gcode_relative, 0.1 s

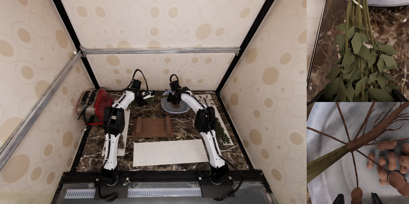R 553 -88 84, 42 17 -89, -26 -92 -30, 34. L 543 127 116, 42 -37 -83, -91 -22 -36, 77. Camera -127 67 896, 64 -1 -77, -1 -100 0

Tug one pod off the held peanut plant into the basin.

T1 G91 G1 X0.0 Y0.0 Z0.0 A0.0 B0.0 C0.0 S34.5
T2 G91 G1 X0.0 Y0.0 Z0.0 A0.0 B0.0 C0.0 S37.4
